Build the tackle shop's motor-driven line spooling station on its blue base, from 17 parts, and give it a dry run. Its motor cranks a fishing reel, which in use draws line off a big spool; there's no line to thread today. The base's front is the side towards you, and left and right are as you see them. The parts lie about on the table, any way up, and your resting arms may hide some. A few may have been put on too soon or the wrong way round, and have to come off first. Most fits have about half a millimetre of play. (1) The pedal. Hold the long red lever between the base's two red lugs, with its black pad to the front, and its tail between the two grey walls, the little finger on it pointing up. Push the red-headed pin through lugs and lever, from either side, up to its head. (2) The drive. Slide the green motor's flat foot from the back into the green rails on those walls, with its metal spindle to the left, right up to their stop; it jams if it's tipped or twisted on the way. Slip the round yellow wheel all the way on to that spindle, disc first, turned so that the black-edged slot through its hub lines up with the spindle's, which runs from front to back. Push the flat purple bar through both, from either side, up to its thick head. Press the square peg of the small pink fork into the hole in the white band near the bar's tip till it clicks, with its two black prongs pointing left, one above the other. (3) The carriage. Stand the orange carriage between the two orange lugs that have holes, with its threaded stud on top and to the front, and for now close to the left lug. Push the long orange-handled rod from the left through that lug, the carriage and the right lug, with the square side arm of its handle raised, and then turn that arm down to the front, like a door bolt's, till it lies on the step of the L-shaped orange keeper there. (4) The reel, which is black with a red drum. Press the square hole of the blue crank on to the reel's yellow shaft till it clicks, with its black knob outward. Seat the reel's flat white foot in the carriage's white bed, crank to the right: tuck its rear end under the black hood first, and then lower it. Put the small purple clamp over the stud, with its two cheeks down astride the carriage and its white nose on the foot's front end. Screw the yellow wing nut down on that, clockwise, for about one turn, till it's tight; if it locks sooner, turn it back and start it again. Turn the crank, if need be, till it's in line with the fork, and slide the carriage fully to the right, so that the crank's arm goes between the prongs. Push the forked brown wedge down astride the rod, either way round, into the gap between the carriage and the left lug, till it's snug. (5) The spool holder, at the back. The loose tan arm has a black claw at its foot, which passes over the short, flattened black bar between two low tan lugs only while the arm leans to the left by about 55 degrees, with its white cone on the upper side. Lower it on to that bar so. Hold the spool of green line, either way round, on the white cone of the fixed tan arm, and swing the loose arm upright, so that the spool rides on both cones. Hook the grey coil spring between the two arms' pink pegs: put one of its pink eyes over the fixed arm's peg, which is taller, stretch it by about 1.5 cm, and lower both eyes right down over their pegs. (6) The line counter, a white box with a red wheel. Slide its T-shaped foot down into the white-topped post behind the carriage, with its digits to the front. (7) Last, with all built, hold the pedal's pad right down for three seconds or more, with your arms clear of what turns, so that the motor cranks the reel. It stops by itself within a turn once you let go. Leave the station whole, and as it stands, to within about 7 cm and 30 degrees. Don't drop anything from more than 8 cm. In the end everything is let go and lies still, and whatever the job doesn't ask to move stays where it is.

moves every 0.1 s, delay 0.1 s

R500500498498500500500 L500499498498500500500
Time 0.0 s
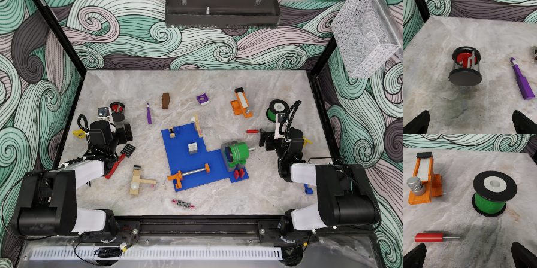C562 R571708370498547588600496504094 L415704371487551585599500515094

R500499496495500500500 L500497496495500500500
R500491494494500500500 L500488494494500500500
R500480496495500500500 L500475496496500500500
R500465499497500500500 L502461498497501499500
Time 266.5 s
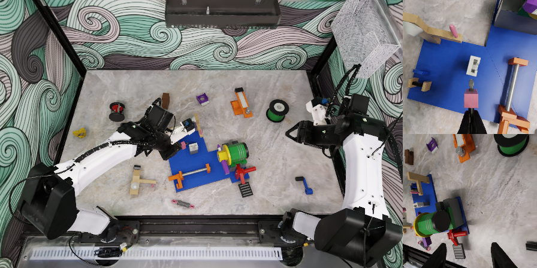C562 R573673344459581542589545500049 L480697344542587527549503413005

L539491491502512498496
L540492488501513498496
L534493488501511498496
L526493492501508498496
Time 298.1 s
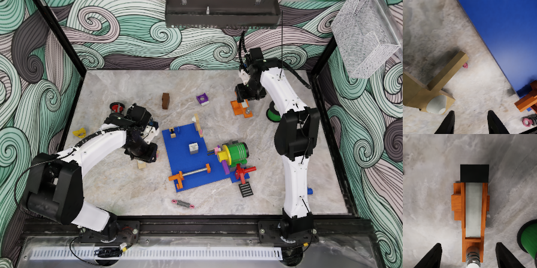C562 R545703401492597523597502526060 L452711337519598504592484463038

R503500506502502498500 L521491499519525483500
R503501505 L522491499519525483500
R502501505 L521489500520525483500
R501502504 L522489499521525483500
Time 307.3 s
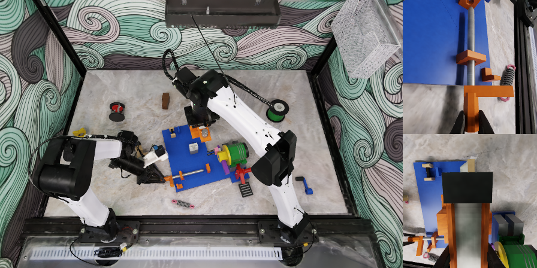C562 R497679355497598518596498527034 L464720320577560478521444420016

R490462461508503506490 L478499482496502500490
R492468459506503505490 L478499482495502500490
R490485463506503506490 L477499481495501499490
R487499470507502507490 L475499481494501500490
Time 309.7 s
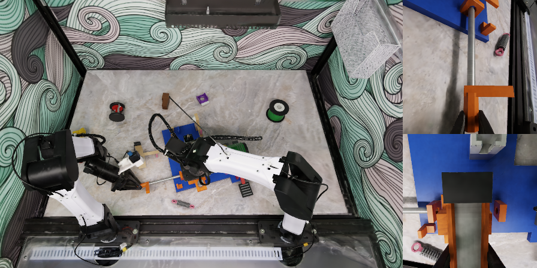C562 R495706323497598520596497529034 L444721314578559478522441422015

R501491502505501504490 L501499497
R500489502505501504490 L501499497
R499487503505501504490 L501499497
R499487503505501504490 L501499498
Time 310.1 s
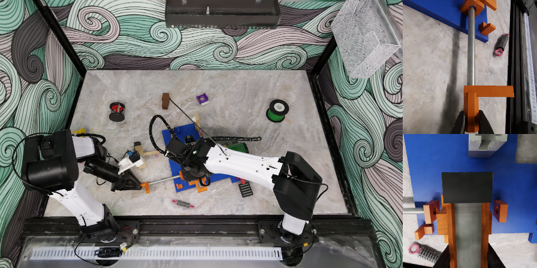C562 R495707323497598520596497529034 L444720314578559478523441423015

R500487503505501504490 L501500498
R500487503505501504490
R500488502504501504490
R499491502503501503490
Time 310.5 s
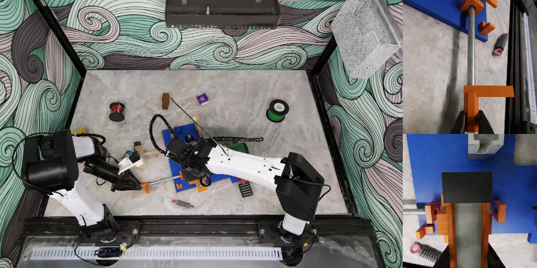C562 R495705323495597522596498529034 L444720314578559477523440423015

R499496501
hold
R501502499
hold
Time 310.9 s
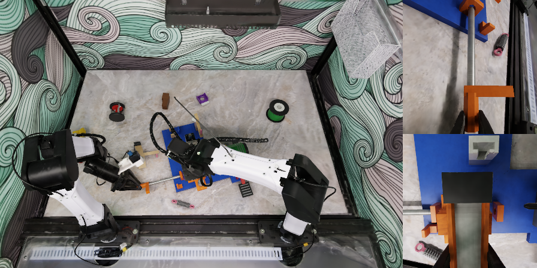C562 R495704324494597524596499528034 L444720314578559477523440423015

hold
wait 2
R497503501
R495505501
R494509501
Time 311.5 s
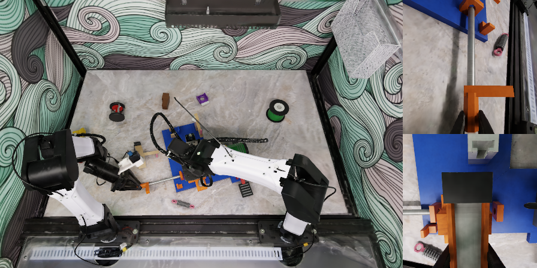C562 R495704324493597524596499528034 L444720313578559477523440423016

R495512500500500501490
R496516500
R497519499
R496517500499501498490
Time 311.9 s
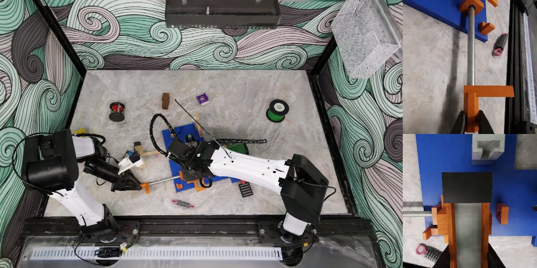C562 R494706324492597525596501528034 L444720313578559477523440423016

R495517500
R497516500
R497515500
R498515500
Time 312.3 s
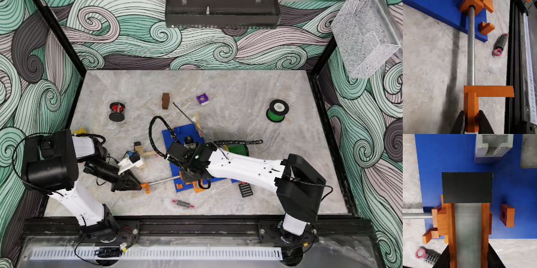C562 R493707323492596525596501528034 L444720313578559477523440423016

R498515499498500497490
R498516499498500497490
R499515499498500497490
R499514499
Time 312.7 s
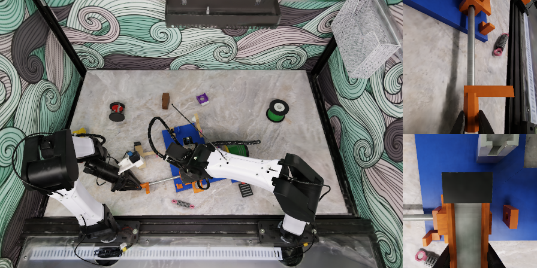C562 R492709323492597525596501528034 L444721313578559477523440423016

R500512499
R501513499499500497490
R501512499499500497490
R501512499498500497490
R500512499498500497490
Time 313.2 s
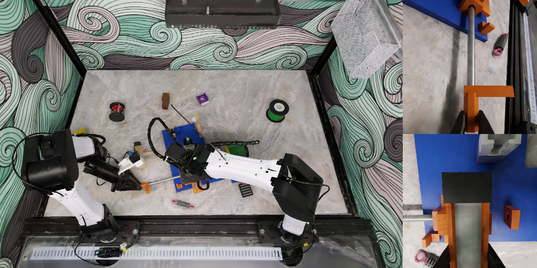C562 R492709323492596525596501528034 L444721313578559477523440423016

R500512499498500497490
R500509499
R500504499
hold
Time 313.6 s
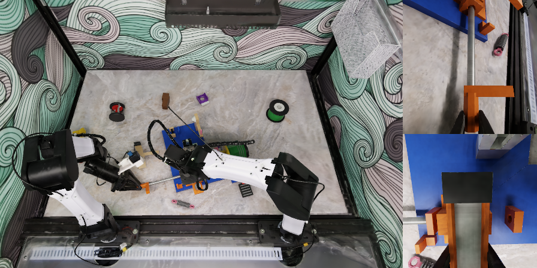C562 R493712323495597524596498528034 L444721313578559477523440423016

hold
L501500502502500500490
L503500504503500500490
L505500504
L508500505
L507500505
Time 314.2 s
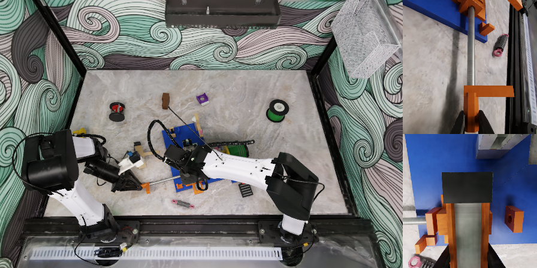C562 R493712323495597524596498528034 L445721314578558478522441423016

L506500504
L504499503
L504499503
L504499504
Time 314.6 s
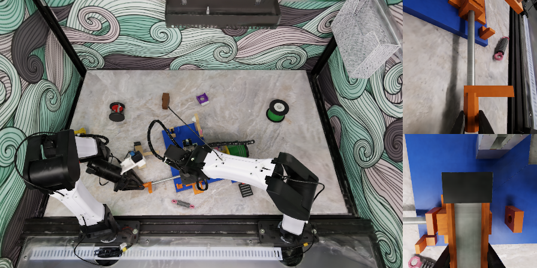C562 R493712323495597524596498528034 L447721314579558478522441422016

L505498504
L506498505501499502490
L507498506
L508498507501498501490
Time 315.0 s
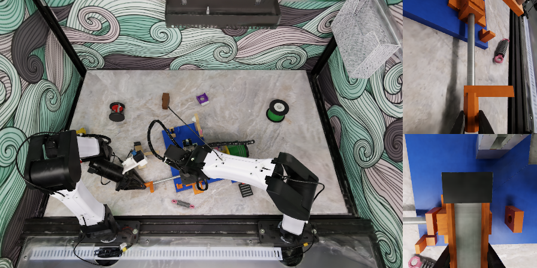C562 R493712323495597524596498528034 L448721315579558478522441422016

L507499506
L507498507
L508498507
L508498508503499501490
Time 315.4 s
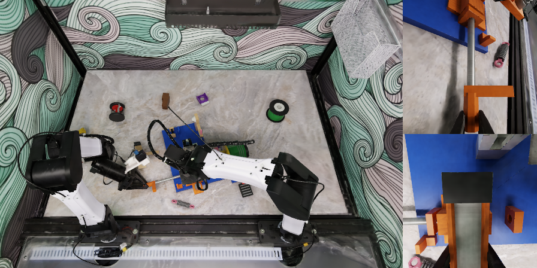C562 R493712323495597524596498528034 L450721315579557478522440423016

L509498508503499501490
L509498508
L510498508
L510497508
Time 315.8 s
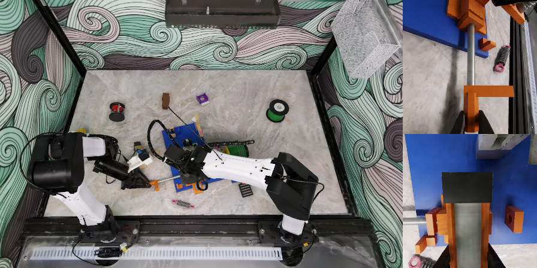C562 R493712323495597524596498528034 L452721316579558478522440423016

L510497508
L509497508
L510497508
L510498508
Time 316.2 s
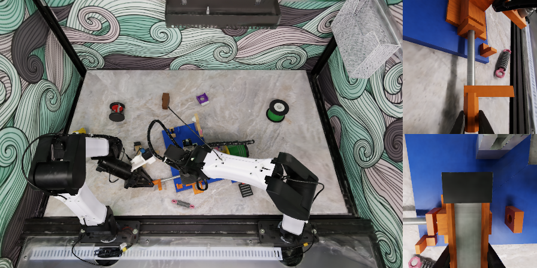C562 R493712323495597524596498528034 L455721317578558478522441423016

L510498508503498500490
L510497508502498500490
L510497509
L510497509
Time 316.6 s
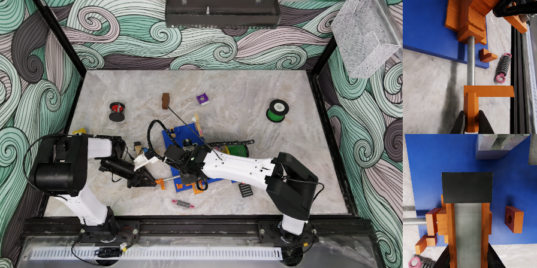C562 R493712323495597524596498528034 L457721317579558478522440423016

L510497509503499500490
L511497509503499500490
L511497509503499500490
L511497509503499500490
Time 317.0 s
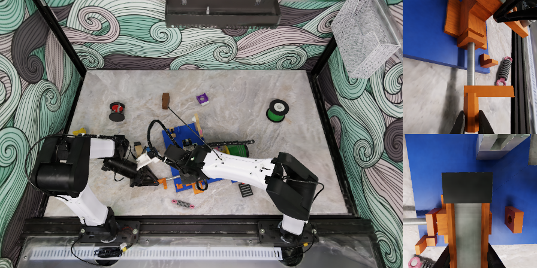C562 R493712323495597524596498528034 L460721318579558478522441423016

L511497509503499500490
L511497509
L512497509
L512496509
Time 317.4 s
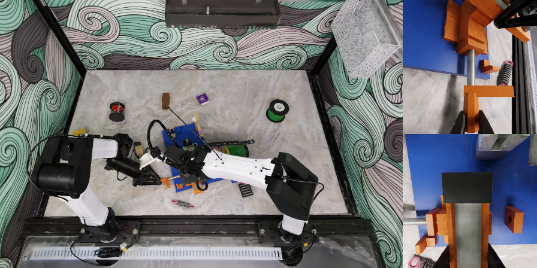C562 R493712323495597524596498528034 L463721319579558478522441422016

L512496509
L512496509
L512496509
L511496509
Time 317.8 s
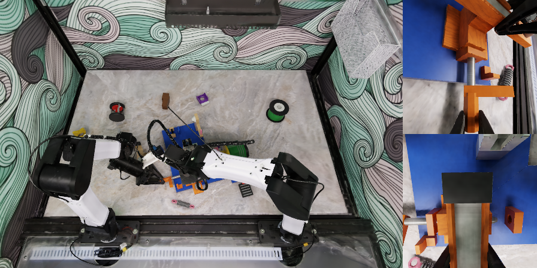C562 R493712323495597524596498528034 L465721320578558478522441422016

L511496508
L512496508503500500490
L512496508
L511496508
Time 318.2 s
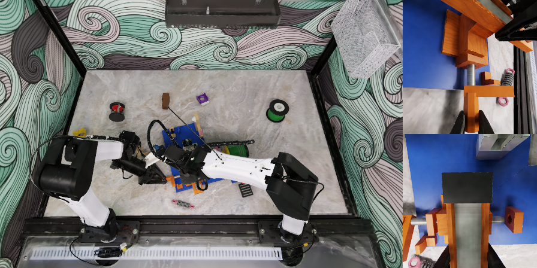C562 R493712323495597524596498528034 L467721320578558478522441422016

L510496508
L510496508
L511496508
L512496509
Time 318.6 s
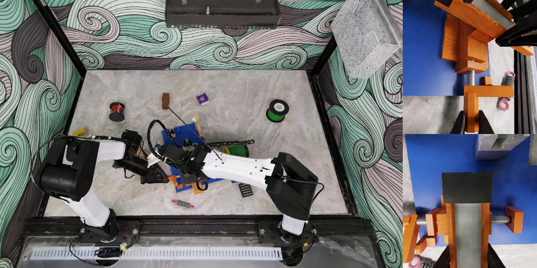C562 R493712323495597524596498528034 L469721321578558478522441422016

L513496509
L512496508
L512496507
L500500500500500500490
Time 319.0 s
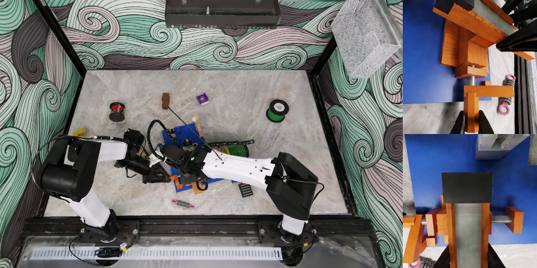C562 R493712323495597524596498528034 L470721321578559478522441422016

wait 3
L503499502501500500490
L505498504503500501490
L505498504
L507498505503500500490
L509497506504500499490
L511496507504500499490
L513496508504501499490
L513495508504501498490
L514495508504501498490
L514495508504501498490
L514495508504501498490
L514495508504501498490
L514495508504501498490
L514495508504501498490
L514495508504501498490
L514495508504501498490
L514495508504501498490
L514495508504501498490
L514495508505501498490
L508497505503500499490
L504498502501500499490
L502499500
L504497502
L505496504502500497490
L507495505502500496490
L508494506503500496490
L509494507503500496490
L510494507503500496490
L511494508503500496490
L512494508503500496490
L513494508503500496490
L514494509503500496490
L515493509503501495490
L516493509503501495490
L516493509504501496490
L516493509504501496490
L516493509504501495490
L516493509504501495490
L516493509504501495490
L516493509504501495490
L516493509504501495490
L516493509504501495490
L516493509504501495490
L516493509504501495490
L508496505502500497490
L501498502501500499490
L500498501
L503496503502500497490
L506494505503500495490
L508492507504501494490
L510490509505501493490
L512488511506501492490
L514487512507501491490
L514487513507501491490
L515487513507501491490
L516487513507501491490
L516486513507501491490
L517487513507501491490
L517486513507501491490
L517487513506501491490
L517487512506501491490
L517487512506501491490
L517487512506501491490
L517487512506501492490
L517487512506501492490
L517487512506501491490
L517487512506501491490
L517487512506501492490
L517487512506501491490
L512491508504501494490
L508493506503501496490
L505496504502500497490
L503497503501500498490
L501499502501500499490
L500500501500500500490
L498500500500500501490
L496501499500500503490
L496500499500500503490
L497499499501500503490
L497499499501500503490
L498498500
L498498500
L498498500
L498498501
L497498501
L497498501
L498498501
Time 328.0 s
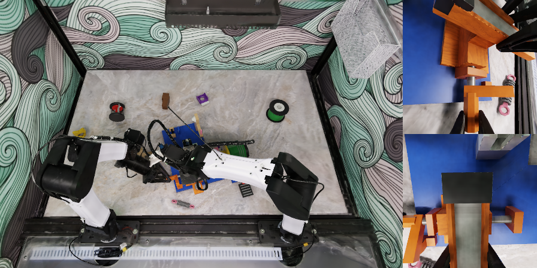C562 R493712323495597524596498528034 L470720321578559478522442422016

L498499500
L498499500
hold
hold
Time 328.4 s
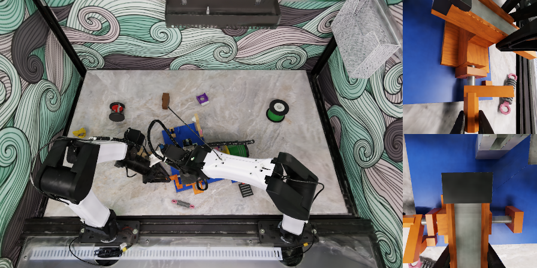C562 R493712323495597524596498527034 L470720321577561479522444421016

hold
hold
hold
hold
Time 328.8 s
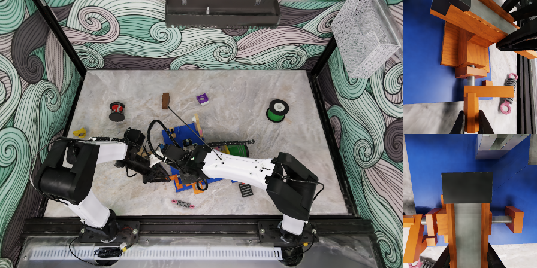C562 R493712323495597524596498527034 L470720321576561479523444420016

R500500500500499500514 L500500499499500500490
R500500500500500500507 L501500500
R500500500500500500506
R503499501
R502499501
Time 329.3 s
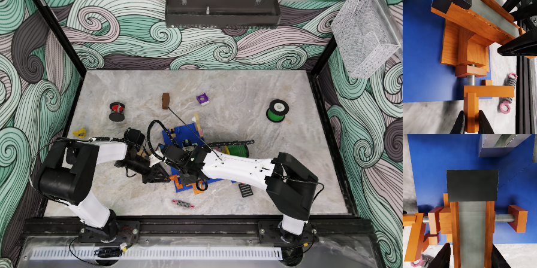C562 R492712323494597523596500528041 L470720321576562479523444421016

R502499501
R502499501 L503499502500500498490
R502499501 L506499503500500497490
R502499501 L507498504500500497490
R502499501 L508498505501500496490
R502499501 L509497506501500496490
R502499501 L511497507501500496490
R502499501 L512497507501500496490
R502499501 L513497508502500496490
L513496508502500495490
L514496508502500495490
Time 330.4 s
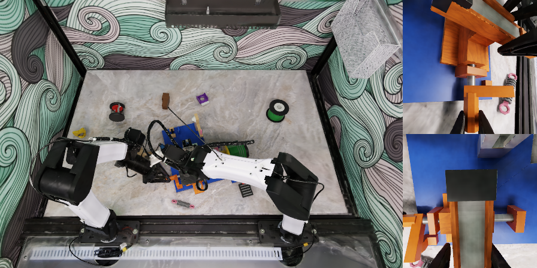C562 R492712323494597523596499528041 L470720321575562478524443421016

L514496508503500495490
L514496508503501495490
L513496509503501495490
L512496509503500495490
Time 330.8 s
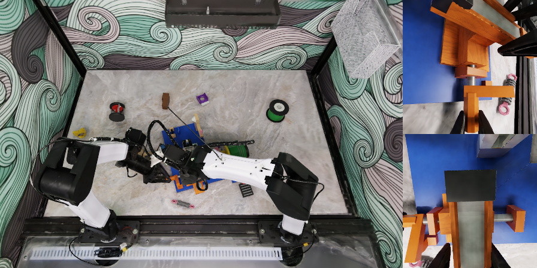C562 R493712323495597523596499528041 L470720321575562478524443422015

L512496509503500495490
L512496509503500494490
L512496509503500494490
L512496509503500494490
L512496509503500494490
L512496509503500494490
R504492496499500498500 L512496509503500494490
R510484491498500496500 L512496509503500494490
R516470486499501494500 L512496509503500494490
R519457483500501492500 L512496509503500494490
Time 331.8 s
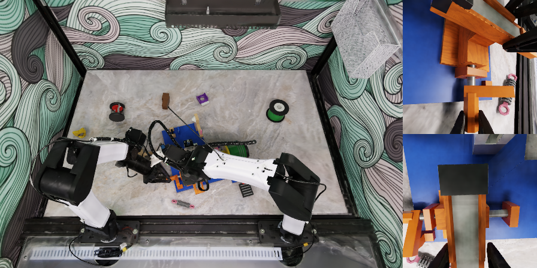C562 R495710321497597522596497527041 L470720321575562478524443422015

R526446479504499489500 L512496509503500494490
R534442477508498486500 L512496509503500494490
R547450487507497484500 L512496509503500494490
R556458499505497484500 L512496509503500494490
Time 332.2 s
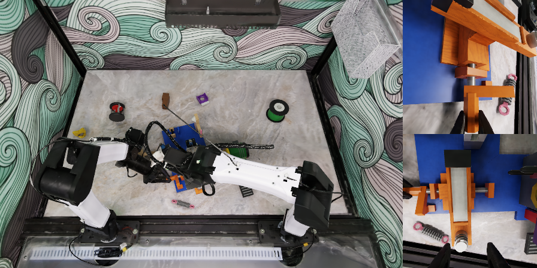C562 R500694314501596526595491530041 L470720321575562478524443422015

R558473513502499485505 L512496509503500494490
R556483520500499486505 L512496509503500494490
R550491520499498486500 L512496509503500494490
R549499516497497486500 L512496509503500494490
